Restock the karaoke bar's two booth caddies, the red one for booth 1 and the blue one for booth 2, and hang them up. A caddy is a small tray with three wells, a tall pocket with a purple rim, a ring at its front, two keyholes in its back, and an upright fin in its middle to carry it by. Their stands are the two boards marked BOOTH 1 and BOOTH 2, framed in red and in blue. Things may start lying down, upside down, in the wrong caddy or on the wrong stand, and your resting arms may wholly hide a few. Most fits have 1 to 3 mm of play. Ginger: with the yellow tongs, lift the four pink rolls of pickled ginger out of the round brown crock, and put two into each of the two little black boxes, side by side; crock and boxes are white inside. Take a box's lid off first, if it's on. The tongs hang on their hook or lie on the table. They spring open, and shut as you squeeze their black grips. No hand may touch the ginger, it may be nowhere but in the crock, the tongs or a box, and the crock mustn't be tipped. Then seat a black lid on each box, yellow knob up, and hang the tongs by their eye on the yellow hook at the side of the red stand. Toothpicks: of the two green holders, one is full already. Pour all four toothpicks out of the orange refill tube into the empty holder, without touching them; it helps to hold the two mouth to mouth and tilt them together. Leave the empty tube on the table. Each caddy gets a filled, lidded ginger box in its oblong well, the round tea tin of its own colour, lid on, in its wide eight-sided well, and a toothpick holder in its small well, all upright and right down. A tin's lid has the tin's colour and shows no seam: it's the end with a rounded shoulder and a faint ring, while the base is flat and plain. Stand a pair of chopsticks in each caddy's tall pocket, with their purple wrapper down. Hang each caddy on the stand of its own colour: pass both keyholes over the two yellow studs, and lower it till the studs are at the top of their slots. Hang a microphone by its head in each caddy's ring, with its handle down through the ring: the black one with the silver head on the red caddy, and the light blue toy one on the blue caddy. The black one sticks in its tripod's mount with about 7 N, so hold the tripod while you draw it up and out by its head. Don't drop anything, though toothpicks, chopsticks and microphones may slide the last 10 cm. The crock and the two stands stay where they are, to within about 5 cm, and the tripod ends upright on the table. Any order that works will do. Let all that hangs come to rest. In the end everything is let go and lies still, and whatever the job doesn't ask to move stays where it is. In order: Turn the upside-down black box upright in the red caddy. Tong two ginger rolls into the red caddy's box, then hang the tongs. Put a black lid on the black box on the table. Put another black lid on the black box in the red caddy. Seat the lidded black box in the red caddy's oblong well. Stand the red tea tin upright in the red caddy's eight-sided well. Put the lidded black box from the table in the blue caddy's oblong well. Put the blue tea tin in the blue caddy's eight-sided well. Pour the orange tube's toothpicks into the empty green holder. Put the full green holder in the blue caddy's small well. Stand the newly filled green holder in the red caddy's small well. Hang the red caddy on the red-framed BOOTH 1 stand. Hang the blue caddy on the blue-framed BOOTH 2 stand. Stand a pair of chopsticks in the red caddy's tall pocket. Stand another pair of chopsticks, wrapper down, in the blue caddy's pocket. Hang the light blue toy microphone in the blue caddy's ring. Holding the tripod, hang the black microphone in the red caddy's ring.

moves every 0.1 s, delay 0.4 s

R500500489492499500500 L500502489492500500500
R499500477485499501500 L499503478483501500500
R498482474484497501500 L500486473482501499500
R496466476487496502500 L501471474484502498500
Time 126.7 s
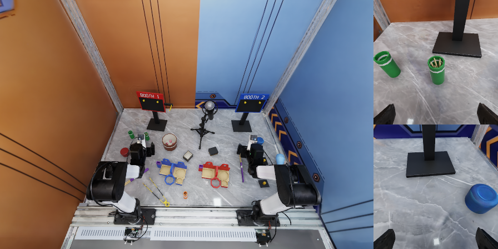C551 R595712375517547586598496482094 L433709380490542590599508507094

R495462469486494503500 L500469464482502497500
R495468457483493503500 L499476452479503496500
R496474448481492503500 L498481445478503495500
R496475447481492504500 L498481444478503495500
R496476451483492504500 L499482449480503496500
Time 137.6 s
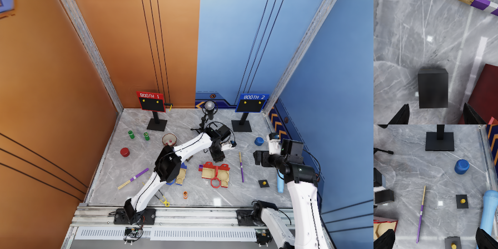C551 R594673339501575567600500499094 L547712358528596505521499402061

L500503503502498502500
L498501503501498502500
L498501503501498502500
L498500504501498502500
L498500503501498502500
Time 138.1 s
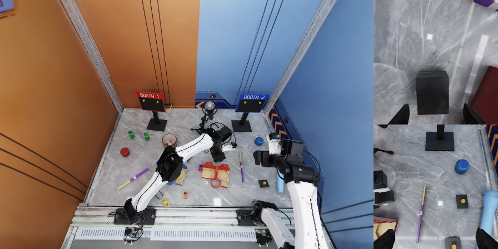C551 R594673339501575567600500499094 L547714357526596505521499402061

L498500503
L498500502
hold
hold
hold
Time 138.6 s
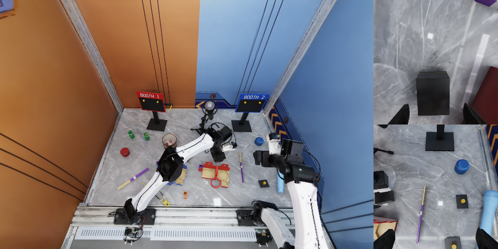C551 R594673339501575567600500499094 L547714358525597506521500402061

hold
L502506502501499499500
L504511504
L505512504
L505514503
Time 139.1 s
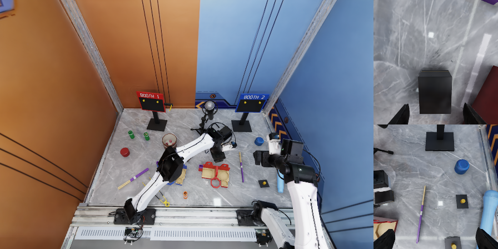C551 R594673339501575567600500499094 L547715358524597506523501403061

L505514502
L505512501
L504511500
L504513500
L503512499
L503512499
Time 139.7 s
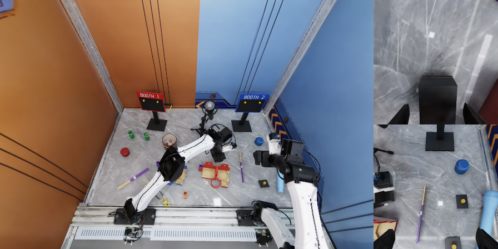C551 R594673339501575567600500499094 L548718359524597507524501403061

L502512499499501500500
L502510499
L503507499
L503503500
L504499500
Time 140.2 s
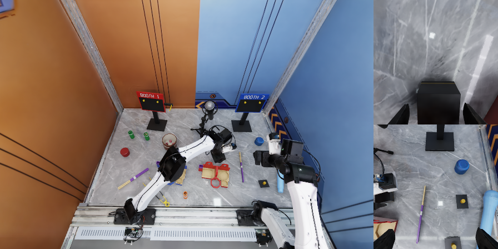C551 R594673339501575567600500499094 L548721359524597507524501403061

L504498500
L504498500
L504498500
L503498500
L502499499
L502499499
hold
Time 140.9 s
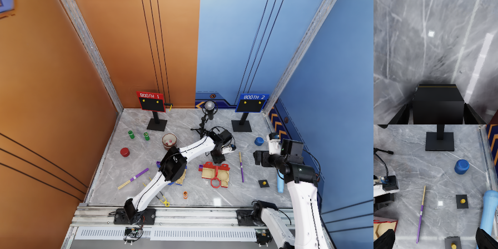C551 R594673339501575567600500499094 L548724359523597506524501403061

hold
hold
hold
hold
L499500500500500500494
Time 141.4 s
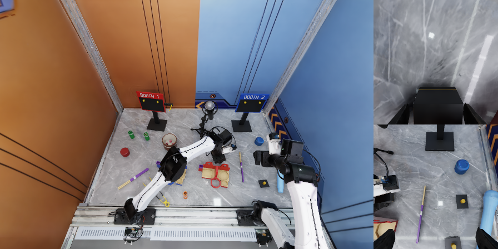C551 R594673339501575567600500499094 L549723359525597506524501403061

L499500500500500500494
L499500499500500500488
L499500499500500500488
L499500500500500500488
L500498500501500500488
L500497500501500500488
L500497501501500500488
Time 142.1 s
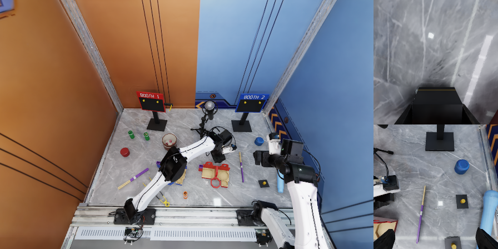C551 R594673339501575567600500499094 L549724359525597506523500403049

L500497500501500500494
L500497501501500500494
L500497500501500500494
L500497501501500500504
L500497501
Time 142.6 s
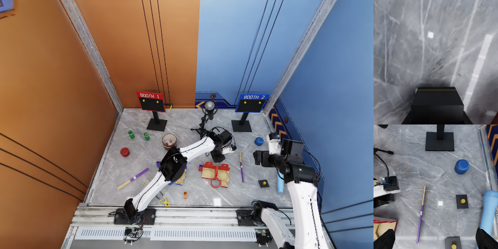C551 R594673339501575567600500499094 L549724359524597506523500403040

L500497501
L500497500
L500497500
L500498500
L500498501
L500498501
L500498501
L500498501
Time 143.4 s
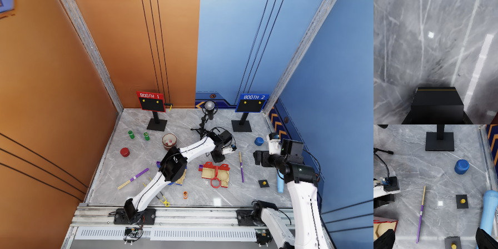C551 R594673339501575567600500499094 L549724359524597506523501403040

L500498501
L500498501
R494502499495503506500 L498489499499500500500
R487503499490505512500 L495480496497499501500
R482501502486506516500 L503470499496497494500
R479504504483505518500 L513464503495495486500
R477505503482504519480 L512465503492492481500
R475504501482504520480 L510466505490490478500
R474502500483504521489 L505469507489488476500
R473499501483504521500 L506470508489488475500
R473500501483504522500 L508471508489488473500
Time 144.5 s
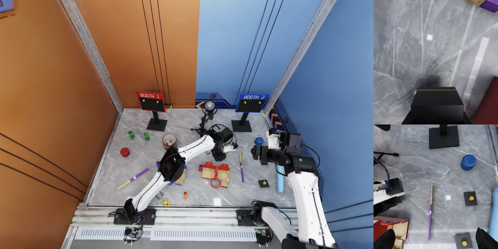C551 R591671342495580559599512493089 L550716358529596505524498403040

R472501501482503522500 L511469509490489472500
R472500500482503522500 L510468509491489471500
R472499500482503522500 L509465510492489471500
R473498500482503522500 L507463511493489471500
R473497500482503523500 L507460512494489470500
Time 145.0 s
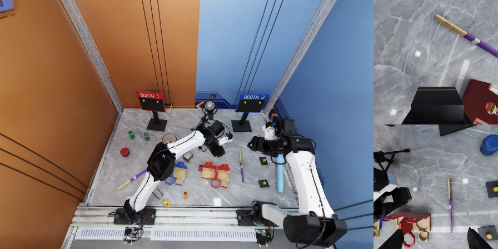C551 R584670347479586546594531483074 L549705360551586501536479409040

R473496501482503523500 L505459512496489469500
R474495501483504523500 L503458511496490469500
R474495501483504524500 L502457511498490469500
R474494501483504524500 L501454512499490469500
R474493503483503524500 L499453512500490469500
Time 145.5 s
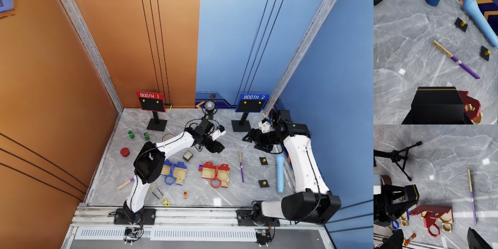C551 R577668352462586534583548472074 L547695362573568503541460418040

R474493504483503524500 L497452511501490469500
R474492504483503525500 L496452511502489469500
R474492504483503525500 L495452510503489469500
R474491504484504525500 L495454510505489470500
R474490505484504525500 L495456510505489471500
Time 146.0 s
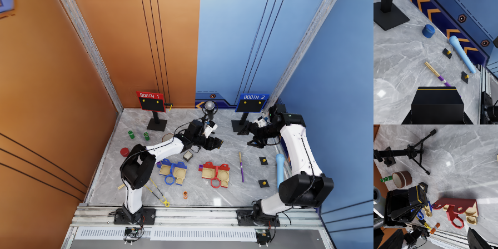C551 R570666358443579525568562461074 L544684363589544514539444427040

R475491505485504525500 L496461510506489473500
R476491507486503525500 L497465510506489475500
R477493506487502523500 L499469509506490477500
R478495505488502522500 L501474508505491478500
R479497503489502520500 L504484508504492481500
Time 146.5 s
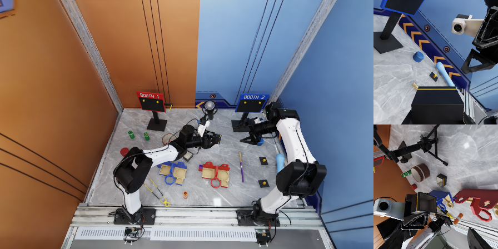C551 R563664362427565519549570448074 L541674365595516526530433432040

R479499501489501519500 L506495509503493484500
R482502499489501517500 L507506508501494488500
R484501498490500514500 L507510507500496492500
R487502498491500512500 L507510505500497493500
R488501497492499510500 L506509505500498495500
